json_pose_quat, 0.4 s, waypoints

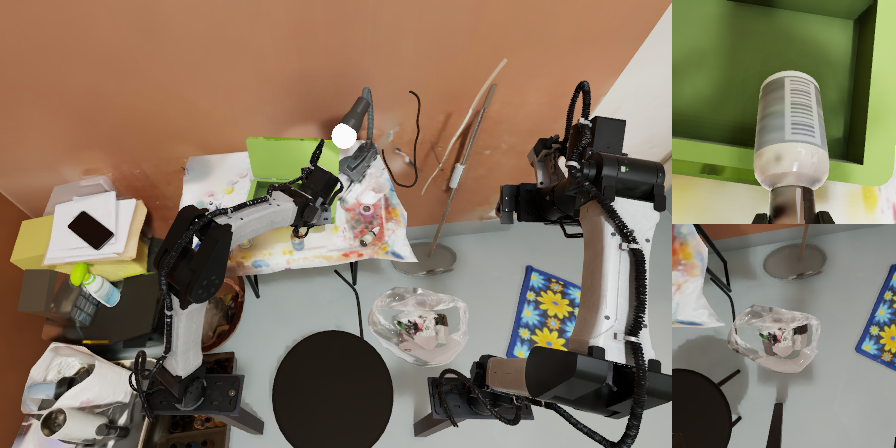R 274 -361 312, 47 -1 -88, -4 -100 -1, 94. L 440 67 78, 56 1 -83, 9 -100 4, 21. Camera -136 -17 855, 57 2 -82, 2 -100 -2
{"right": {"position": [0.274, -0.361, 0.312], "rotation": [0.001, 0.970, -0.019, 0.244], "gripper": 0.094}, "left": {"position": [0.440, 0.067, 0.078], "rotation": [0.007, 0.954, 0.048, 0.295], "gripper": 0.021}}

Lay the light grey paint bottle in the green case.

{"left": {"position": [0.479, 0.056, 0.089], "rotation": [0.014, 0.913, -0.024, 0.407], "gripper": 0.011}}
